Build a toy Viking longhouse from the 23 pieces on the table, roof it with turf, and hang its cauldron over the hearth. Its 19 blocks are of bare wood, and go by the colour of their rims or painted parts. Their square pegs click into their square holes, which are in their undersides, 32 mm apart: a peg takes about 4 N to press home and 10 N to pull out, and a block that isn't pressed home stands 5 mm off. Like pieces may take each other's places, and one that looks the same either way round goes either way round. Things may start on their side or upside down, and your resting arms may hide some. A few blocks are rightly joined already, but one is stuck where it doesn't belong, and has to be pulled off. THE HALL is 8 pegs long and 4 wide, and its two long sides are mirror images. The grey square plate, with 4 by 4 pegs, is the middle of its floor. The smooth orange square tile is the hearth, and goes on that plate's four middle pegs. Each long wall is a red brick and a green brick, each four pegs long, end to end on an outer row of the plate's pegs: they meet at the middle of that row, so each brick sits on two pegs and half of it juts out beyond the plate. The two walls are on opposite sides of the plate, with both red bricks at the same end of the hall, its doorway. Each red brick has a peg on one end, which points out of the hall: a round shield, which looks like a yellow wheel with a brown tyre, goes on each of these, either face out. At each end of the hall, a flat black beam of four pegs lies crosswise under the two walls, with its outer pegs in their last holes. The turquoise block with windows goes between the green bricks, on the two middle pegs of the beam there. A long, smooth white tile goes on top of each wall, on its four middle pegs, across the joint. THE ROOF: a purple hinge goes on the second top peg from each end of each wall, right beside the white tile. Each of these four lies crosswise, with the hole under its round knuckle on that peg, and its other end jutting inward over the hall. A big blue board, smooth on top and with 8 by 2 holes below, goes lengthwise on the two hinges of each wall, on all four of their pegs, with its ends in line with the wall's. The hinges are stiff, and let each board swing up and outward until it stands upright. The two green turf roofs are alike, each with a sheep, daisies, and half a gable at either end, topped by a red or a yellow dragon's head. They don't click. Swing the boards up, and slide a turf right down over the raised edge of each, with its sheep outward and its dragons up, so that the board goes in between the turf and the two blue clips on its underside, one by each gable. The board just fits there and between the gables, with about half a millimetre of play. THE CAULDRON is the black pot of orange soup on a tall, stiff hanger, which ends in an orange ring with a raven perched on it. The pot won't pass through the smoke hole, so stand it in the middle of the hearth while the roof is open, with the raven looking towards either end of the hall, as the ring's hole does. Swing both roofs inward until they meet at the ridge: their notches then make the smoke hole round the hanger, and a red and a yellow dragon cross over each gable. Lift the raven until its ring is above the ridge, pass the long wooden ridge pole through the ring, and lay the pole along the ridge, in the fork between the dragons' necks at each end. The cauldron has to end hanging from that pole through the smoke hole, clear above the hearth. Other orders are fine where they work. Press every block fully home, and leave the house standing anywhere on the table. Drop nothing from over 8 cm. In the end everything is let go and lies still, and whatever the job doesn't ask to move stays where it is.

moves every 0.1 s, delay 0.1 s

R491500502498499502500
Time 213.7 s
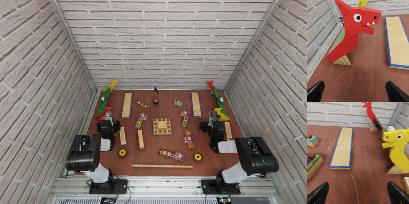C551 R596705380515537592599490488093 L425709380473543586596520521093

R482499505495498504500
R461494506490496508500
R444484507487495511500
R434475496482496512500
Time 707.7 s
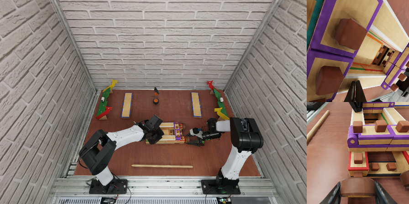C551 R557719349411546500500500600051 L514711349543587523576451543000

R498494501 L459550467483498521500
R498494501 L459550467483498521500
R498494501 L459550467483499521500
R498494501 L459550467483499521500
R499494501 L459550467483498521500
R499494501 L459550467483498521500
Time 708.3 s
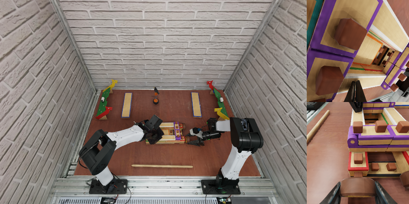C551 R557719349411546499499500600051 L514711349543587523576451543000

R499494501 L459550467483498521500
R499495501 L459550467483499521500
R499497501 L459550467483498521500
R500497501 L459550467483498521500
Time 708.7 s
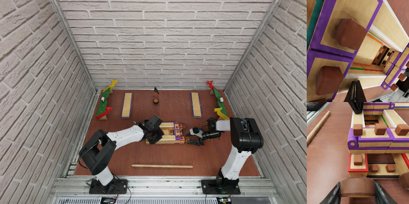C551 R556719350411546499499500600051 L514711349543587523576451543000

R500497501 L459550467483498521500
R500497501 L459550467483498521500
R500497501 L459550467483498521500
R500497501 L459550467483498521500
R500497501 L459550467483498521500
R500497501 L459550467483498521500
R500497501 L459550467483498521500
R500497501 L459550467483498521500
R500497501 L459550467483499521500
R499498501 L459550467483498521500
R499498501 L459550467483498521500
R498498501 L459550467483499521500
R498499501 L459550467483498521500
R497499501 L459550467483498521500
R496500501 L459550467483498521500
R494499500500500503490 L459550467483498521500
R491498500500500504490 L459550467483498521500
R484494497500498507490 L459550467483498521500
R478490494499497509490 L459550467483498521500
R478488493499497511490 L459550467483498521500
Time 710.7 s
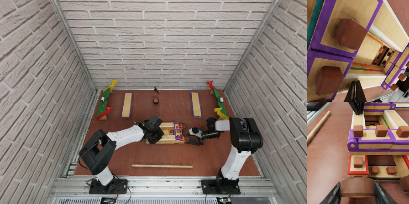C551 R555719350411546498498499600051 L514711349543587523576451543000

R477486491498497512490 L459550467483499521500
R481487491498497512490 L459550467483499521500
R482487491498497512490 L459550467483499521500
R481485491499497512490 L459550466483499521500
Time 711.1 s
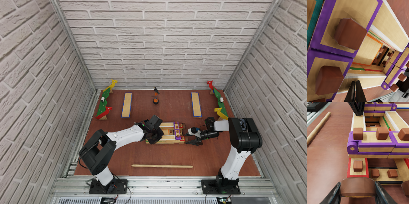C551 R554719350411546498497500600051 L514711349543587524576451543000

R480484491498497513490 L459550466483499521500
R480481492498497516490 L459550466483499521500
R478478492498498518490 L459550467483499521500
R478476492498498518490 L459550466483499521500
R478475492498498519490 L459550467483499521500
R478475491498497519490 L460550466483499521500
R478475491498497519490 L460550466483499521500
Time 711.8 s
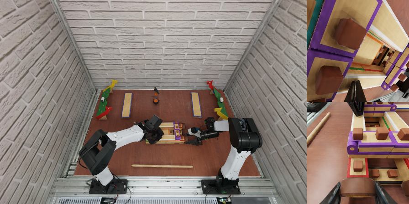C551 R554719350411545498498500600051 L514711349543587524576451543000

R481478492498498516490 L460550466483499521500
R484482494499499514490 L460550466483499521500
R490489496499500509490 L460550466483499521500
R497495498500501505490 L460550466483499521500
R499498499500501503490 L460550466483499521500
R502501500500502501490 L460550466483499521500
R502501500 L460550466483499521500
L460550466483499521500
L460550466483499521500
L460550466483499521500
L460550466483499521500
L460550466483499521500
L460550466483499521500
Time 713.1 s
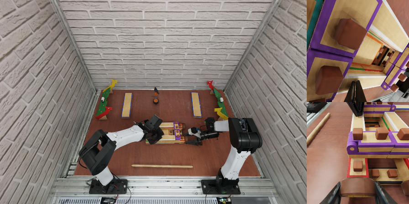C551 R554719350410545499498500600051 L514711349543587524576451543000

L460550466483499521500
L460550466483499521500
L460550466483499521500
R501499500500500500514 L461548468483499520500
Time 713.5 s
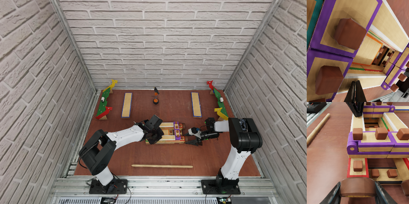C551 R554719350410544499499499600051 L514711349543587524576451543000

R503498501500500500514 L463546469484499519500
R502498501500500500513 L466542471485499518500
R505504501500500496500 L469539474486499516500
R506509502501499494500 L471536476487499515500
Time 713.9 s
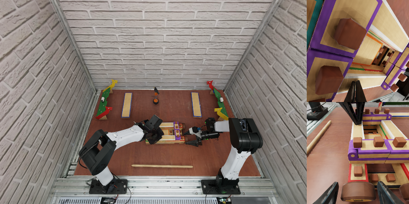C551 R553716350408538500500500600063 L514711349543587524576451543000

R506511502501499493500 L474533478489499514500
R509508502501499492500 L477529481490499512500
R511506502501499491500 L479526483491499511500
R517495504501499491500 L482523485492499509500
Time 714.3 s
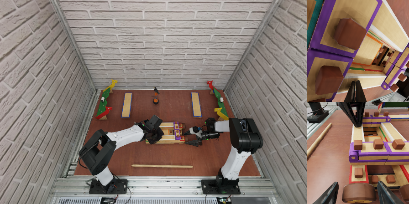C551 R553715349407536500500501600063 L514711349543587524576451543000

R522485506501499490500 L485519488493499508500
R527471515497500486500 L488516490494499507500
R528462518492501481500 L490513492496500505500
R528456524484505473500 L493510494497500504500
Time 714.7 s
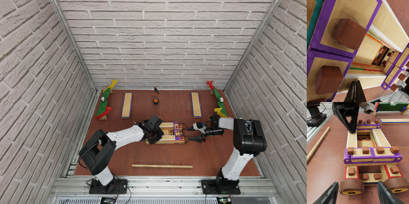C551 R557705355407537503503499600063 L514711349543587524576451543000

R528455525477509466500 L495507496497500503500
R532473534470520460526 L496505497498500502500
R537492542467529456526 L498503498499500501500
R542515555467542455514 L498503498
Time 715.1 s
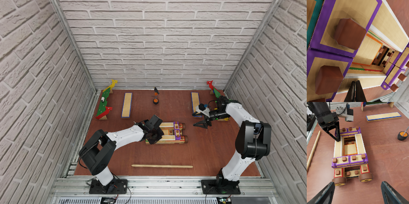C551 R563684369417555509516507599082 L514710349543587524576451543000

R547531570469552455500 L497504498
R553536583476561460500 L497500498
R557530591485568463500 L497496497
R556529592496570469500 L496484501499500503500
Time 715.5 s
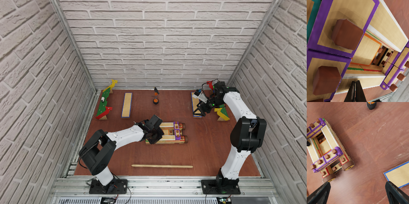C551 R571685388444581519559522578088 L514710349543587524576451542000

R554528594504570474500 L495472505
R551544587510567480500 L491459523505502504500
R549555585515563484500 L483455536508504507500
R543555570516552486500 L470461553512506511500
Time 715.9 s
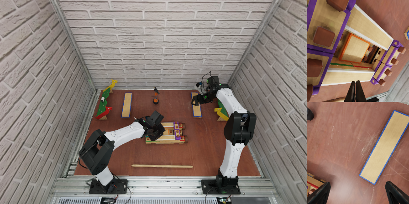C551 R579693410475589539594513531088 L515702354543586526576450540000

R538551559516542488500 L461471563514508515500
R531535545514529488500 L452490566513510520540
R527522536513520488500 L447501566512511523540
R523513528510513488500 L442504564511512524540
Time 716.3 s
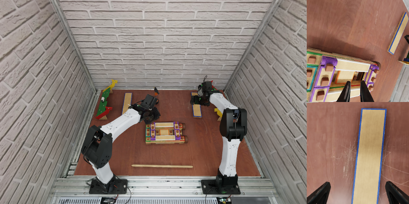C551 R584708421491587549599510499088 L506690377537584539582451529026

R521511523508510488500 L439502563511512524540
R520512518506509488500 L435502560511512524540
R520512515505508487500 L432502558510512524525
R520511514504508487500 L428504553508512525508
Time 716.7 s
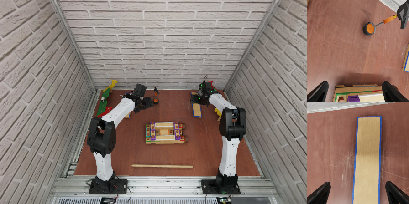C551 R585709424493584553599511496088 L487691399523585548592465517084

R519511513503507487500 L426505550507512525500
R519511512503507487500 L426509543505512524500
R519511512503507487500 L427513537503511524500
R519511512503507487500 L441528528501509520500
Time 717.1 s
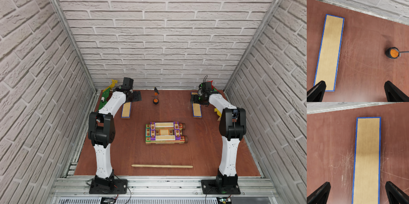C551 R585709424493584553599511495088 L464692417508583554599485508089

R519511512503507487500 L455540521500508516500
R519511512503507487500 L475546513500506510500
R518508511503507488500 L489549509500505506500
R517502509504506489500 L497539506500504503500
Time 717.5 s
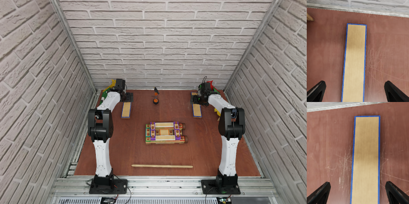C551 R586712425496585553599508494088 L449703423500584554600499503089

R516494508504505491500 L498527507501502502500
R515492507504505492500 L498515507
R514493505503505493500 L498509505
R514494504503505493500 L497509501
